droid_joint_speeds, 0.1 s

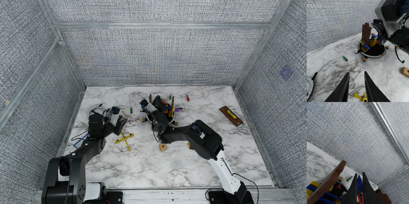R joints 47 135 79 68 48 -55, 483 31 179, 99 -4 15, -13 -70 70, 11. L joints 2 79 30 23 34 16, 367 222 139, 76 -54 -37, -58 -82 0, 34. Camera -119 60 885, 63 0 -78, -1 -100 0

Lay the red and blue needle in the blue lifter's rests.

[-0.01, -0.09, 0.03, -0.10, -0.02, 0.30, 1.00, 0.00, 0.00, 0.00, 0.00, 0.00, 0.00, 0.64]
